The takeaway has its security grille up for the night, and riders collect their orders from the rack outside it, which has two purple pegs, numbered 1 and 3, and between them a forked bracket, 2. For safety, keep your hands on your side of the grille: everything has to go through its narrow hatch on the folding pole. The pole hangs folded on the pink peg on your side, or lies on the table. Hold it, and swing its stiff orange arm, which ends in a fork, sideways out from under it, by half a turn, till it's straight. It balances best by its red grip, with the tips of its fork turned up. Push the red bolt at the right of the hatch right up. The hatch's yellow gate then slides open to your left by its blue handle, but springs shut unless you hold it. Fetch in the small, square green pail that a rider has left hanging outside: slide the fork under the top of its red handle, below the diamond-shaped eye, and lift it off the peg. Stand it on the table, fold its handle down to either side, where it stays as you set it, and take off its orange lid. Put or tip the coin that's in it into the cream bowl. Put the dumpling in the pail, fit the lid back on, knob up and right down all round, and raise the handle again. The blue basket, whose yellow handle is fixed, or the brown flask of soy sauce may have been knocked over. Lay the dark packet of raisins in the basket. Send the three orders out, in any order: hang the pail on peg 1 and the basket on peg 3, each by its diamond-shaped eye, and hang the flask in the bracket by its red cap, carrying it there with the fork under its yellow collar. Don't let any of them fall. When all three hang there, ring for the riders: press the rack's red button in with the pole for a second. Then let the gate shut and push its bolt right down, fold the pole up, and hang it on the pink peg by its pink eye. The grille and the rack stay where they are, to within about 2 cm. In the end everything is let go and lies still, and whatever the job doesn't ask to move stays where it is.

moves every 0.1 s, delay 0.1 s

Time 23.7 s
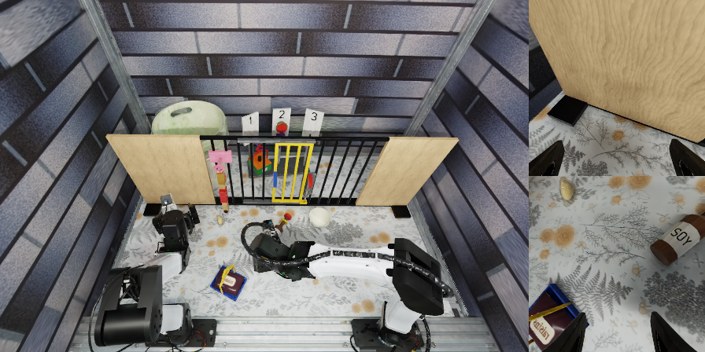C551 R496707335471583547595520522061 L417699373466535587593497538095

R529504529482536492500
R529504528481535492500
R527504529482534493500
R524503529482533494500
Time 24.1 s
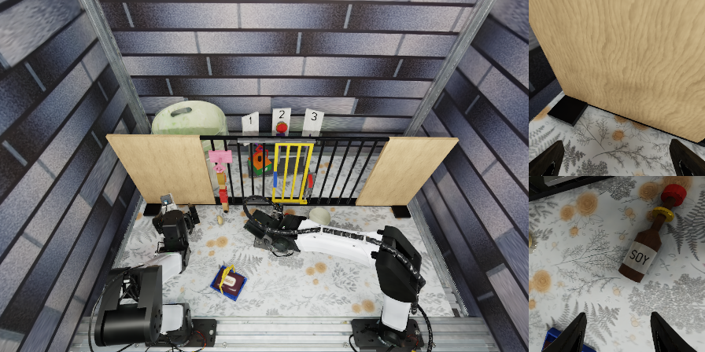C551 R501705347489590542597519484061 L417699373466535587593497538095

R522503530482532495500
R521503530482532495500
R519506516486523495500
R518510501489513494500
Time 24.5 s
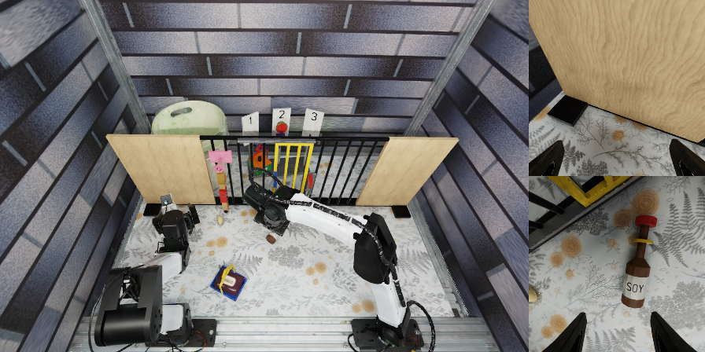C551 R503701361499595532586517452061 L417699373466535587593497538095

R517512490491506493500
R510510490493502494500
R507509493494501495500
R505509495495500496500
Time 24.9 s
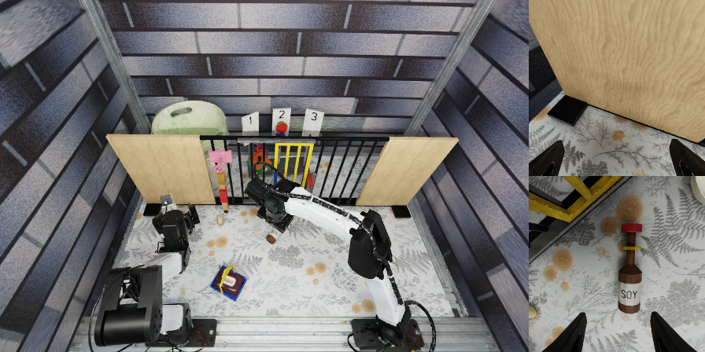C551 R506702362504596527582513444061 L417699373466535587593497538095

R503508497496500497500
R502506499498500498500
R501502500
hold
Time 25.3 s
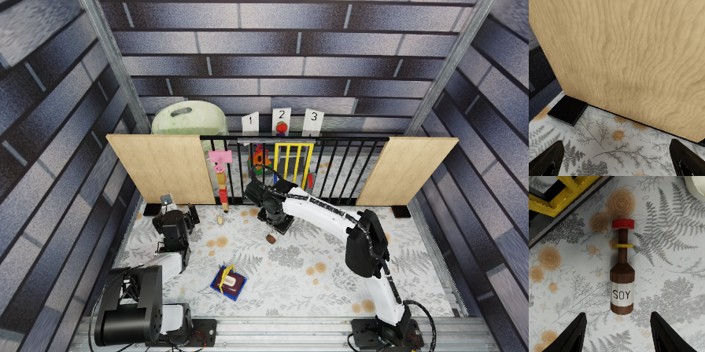C551 R507705360507597523582508444061 L417699373466535587593497538095

R500498502
R500499502
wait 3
R498510503501500501500
R496520506502501502500
R499530505
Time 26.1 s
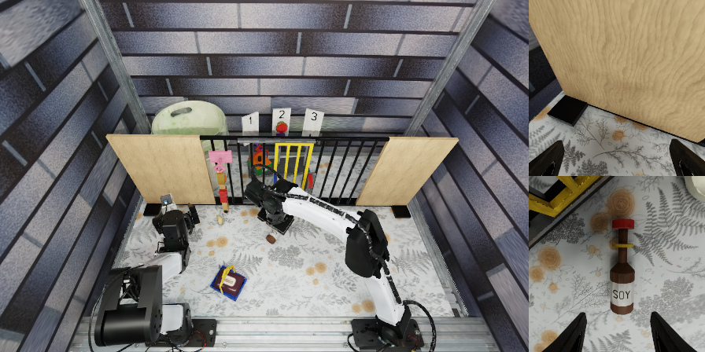C551 R507705360507597524582508444061 L417699373466535587593497538095

R501534503501501500500
R501525504
R501520505
R501519505
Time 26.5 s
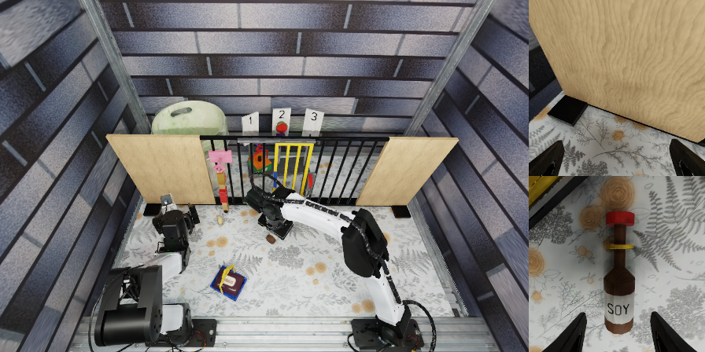C551 R507713360507597524582508444061 L417699373466535587593497538095

R503518504500501500500
R503517503
R502516504
R503517502
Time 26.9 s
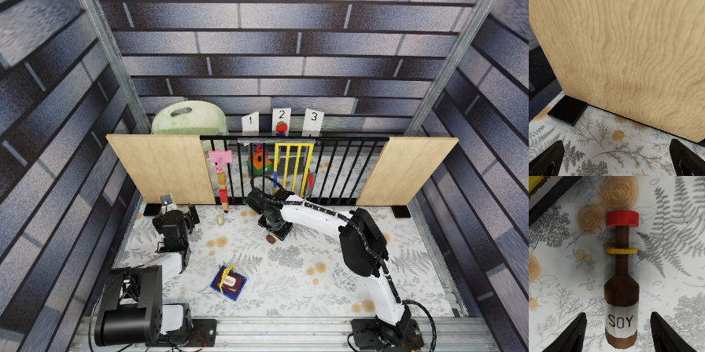C551 R507716361506597524582509443061 L417699373466535587593497538095

R503515501
R503514501
R503515501
R504516500
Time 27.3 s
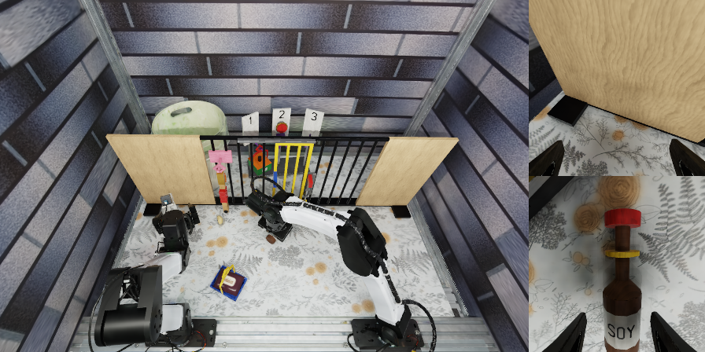C551 R507719362506597524582509443061 L417699373466535587593497538095

R504517500
R504514500
R503510500
R503508500499500499460
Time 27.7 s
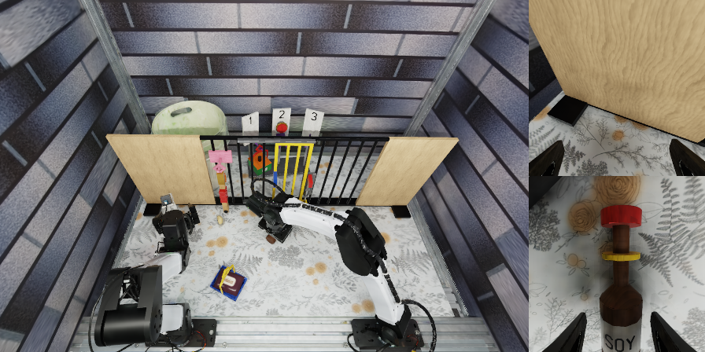C551 R508721362506597524582509443061 L417699373466535587593497538095

R503508500499500498460
R504508500499500498460
R503507500499500499466
R503507500499500499466
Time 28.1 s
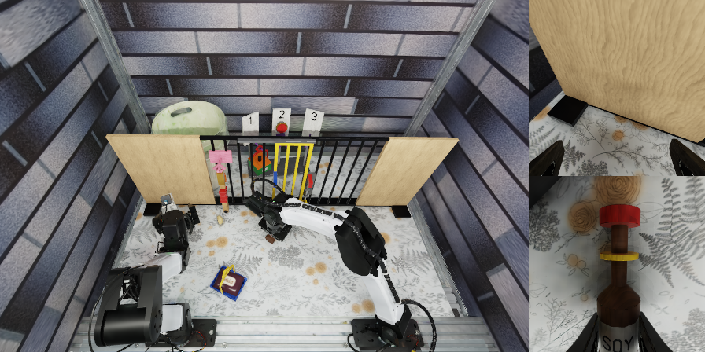C551 R507721362506597524582509443035 L417699373466535587593497538095

R503507500499500499466
R503507500
R503507500
R503507500
R503507500
R503507500
R503507500
R503507500
R503507500
R504499498498499498490
R506492497498498497490
R502485499499494498490
R497477501501489500490
R499477493501480499490
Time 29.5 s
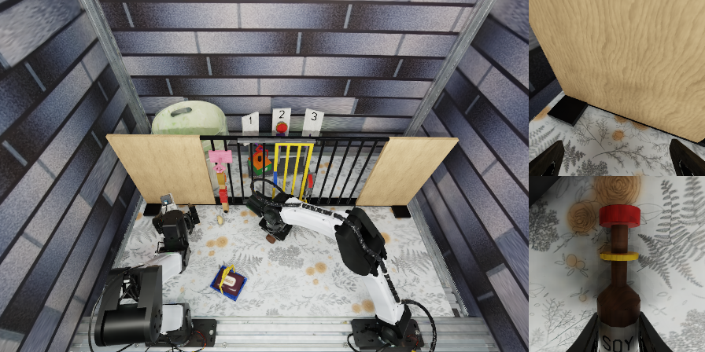C551 R508721362507597524583507445035 L417699373466535587593497538095

R500476484502472500490
R505477473502465499490
R508478466501461499490
R505478465502459500490
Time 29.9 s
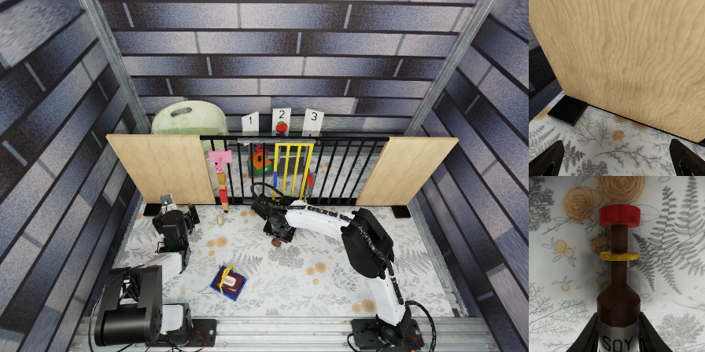C551 R513721357507597523594502465035 L417699373466535587593497538095

R502479466502459501490
R501480467502460502490
R502481467502461502490
R501481468502462503490
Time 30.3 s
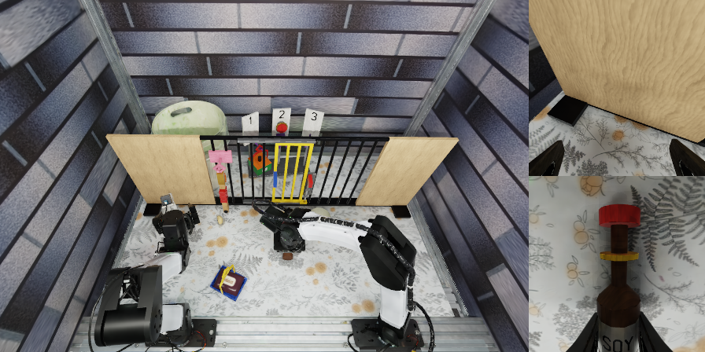C551 R519721345503598521600496502035 L417699373466535587593497538095

R502482467502462503490
R497482478503472504490
R492482488503482505490
R488482497503490506490
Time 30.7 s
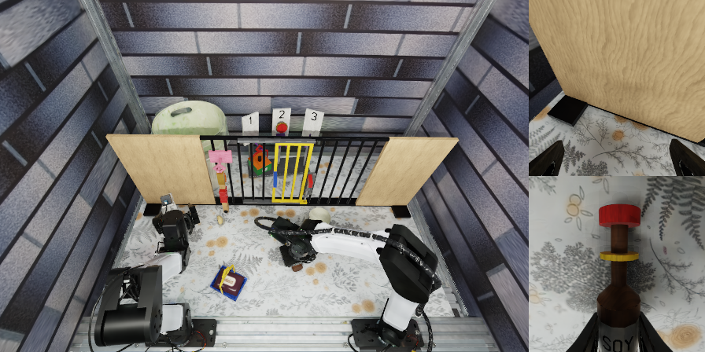C551 R523721336500598519595494532035 L417699373466535587593497538095

R488482500503494506490
R489483499503495506490
R489483500503496506490
R490484500503497506490
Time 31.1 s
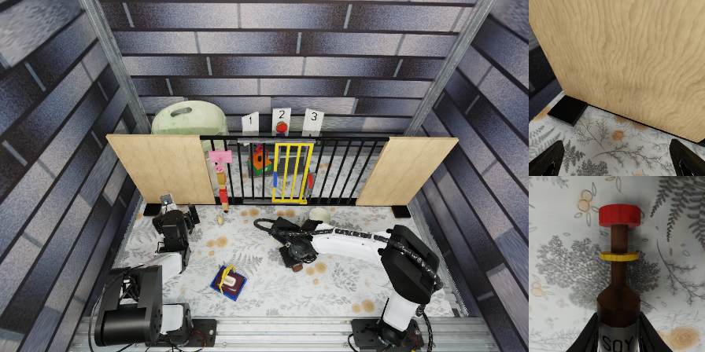C551 R522720335497598519593496537035 L417699373466535587593497538095

R492487500503498504490
R495493501
R497498501
R498499502
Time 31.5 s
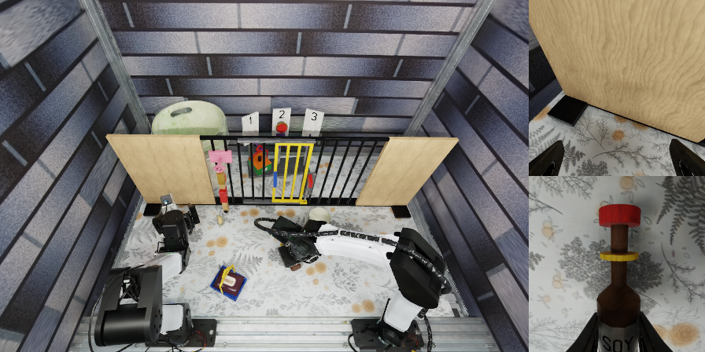C551 R520717335493598521592498539035 L417699373466535587593497538095

R499499502
R499499502
R499499502
hold
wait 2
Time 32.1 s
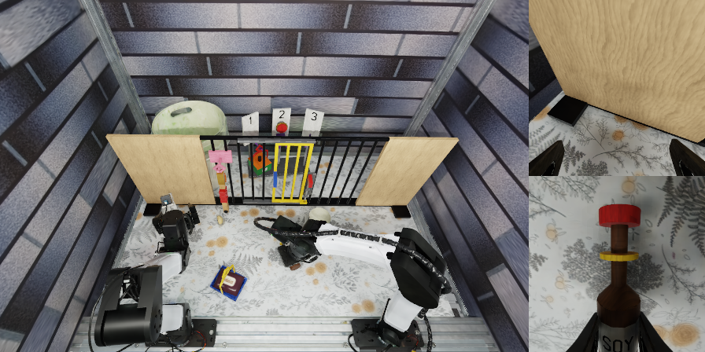C551 R519716335493597521592499539035 L417699373466535587593497538095

hold
hold
R501502500
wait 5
R500506500500500501490
R499511500501500502490
R501515499
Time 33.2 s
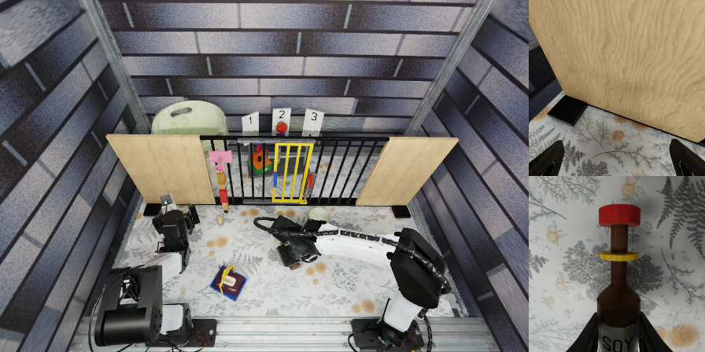C551 R519716336492597522592499539035 L417699373466535587593497538095

R505518496501499500490
R505516495
R503511497
R502507498
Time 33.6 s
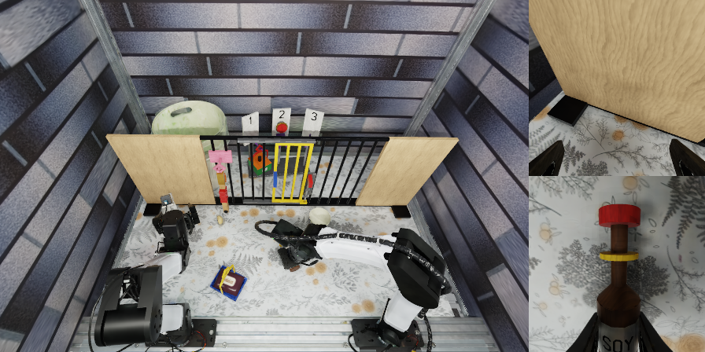C551 R519720335491597523592499539035 L417699373466535587593497538095

R502506499500500500520
R504506498499500499519
R505506497499500499518
R506507496
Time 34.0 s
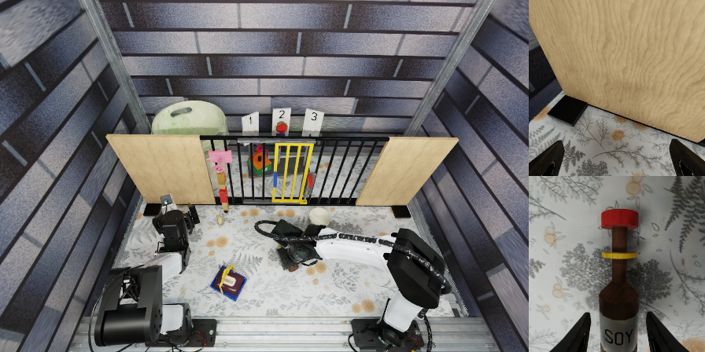C551 R519720336489596524592500539053 L417699373466535587593497538095

R506506496
R504503498
R502501499494500497500
R501501499488500495500
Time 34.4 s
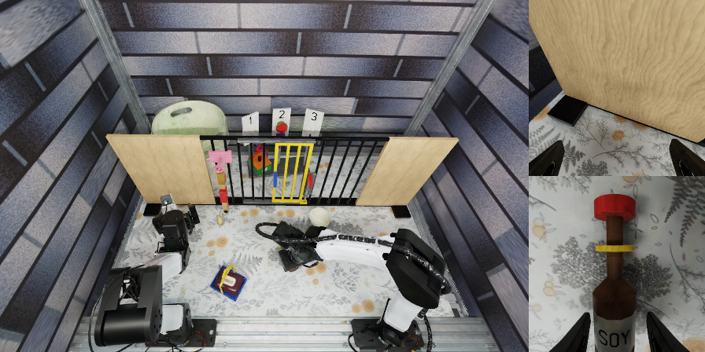C551 R520721335491597523592499539053 L417699373466535587593497538095

R500500499483500493500
R501499498480500492500
R504498495479499492500
R506499491478499491500
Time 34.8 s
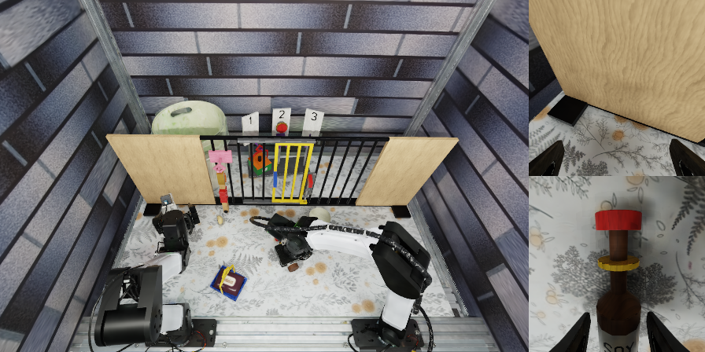C551 R518722337496599512592499538053 L417699373466535587593497538095

R507500490477499491500
R507501490476499490500
R508501489476499490500
R509500489476499490500
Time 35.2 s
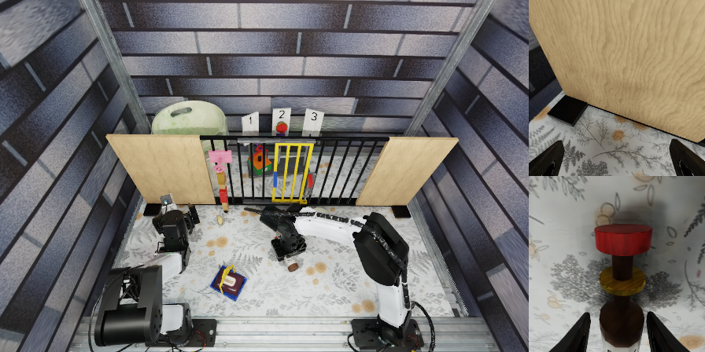C551 R517723338503600495592499539053 L417699373466535587593497538095

R509499487475499490500
R509497487475500490500
R510496487480500493500
R511495485485500495500
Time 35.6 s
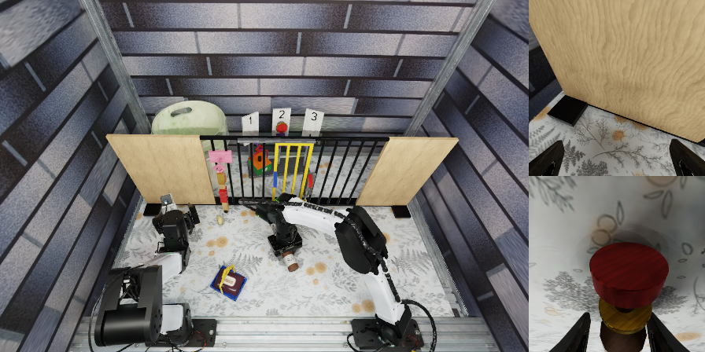C551 R516724339511597478592498539053 L417699373466535587593497538095

R511493485489500496500
R507493488492500497500
R505494491494500498500
R504495493494500499500
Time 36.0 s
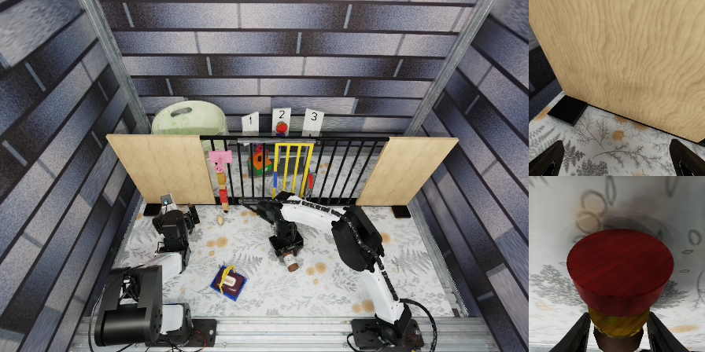C551 R518724337514595472592498539053 L417699373466535587593497538095

R504497494495500499500
R503498496496500499500
R503500498
hold
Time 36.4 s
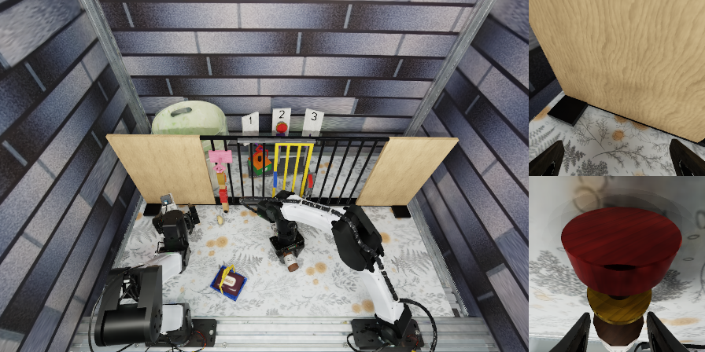C551 R519722335515594468592499539053 L417699373466535587593497538095

hold
hold
hold
R499500501501500500460
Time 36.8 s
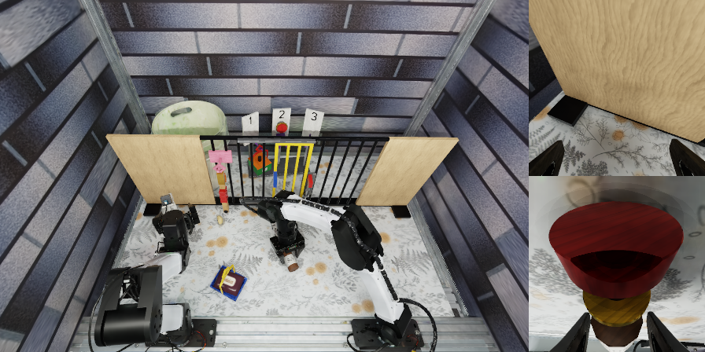C551 R519722335515593467592499539053 L417699373466535587593497538095

R499500501501500500460
R499500501501500500464
R500500501501500500466
R500500501501500500465
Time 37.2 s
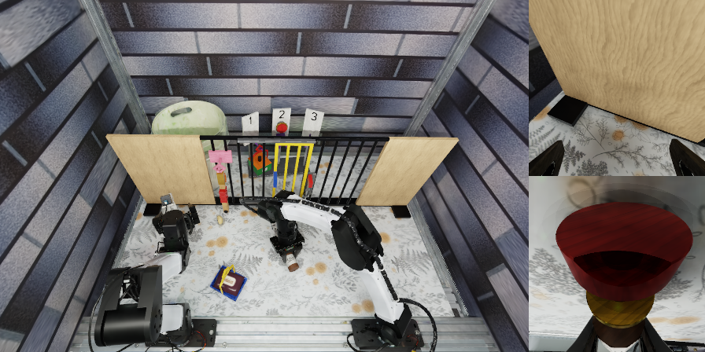C551 R519722335515593467592499539036 L417699373466535587593497538095

R500500501501500500465
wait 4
R501492499500500499490
R504484497499500498490
R498476504503500501490
R492470512508499505490
R486469518514498510490
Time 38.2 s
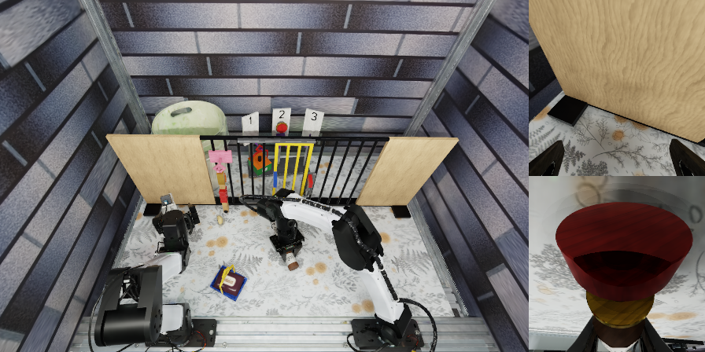C551 R518720336514594468592499539036 L417699373466535587593497538095

R484469521520496513490
R481469524525495517490
R479472524528494519490
R476476525529493519490
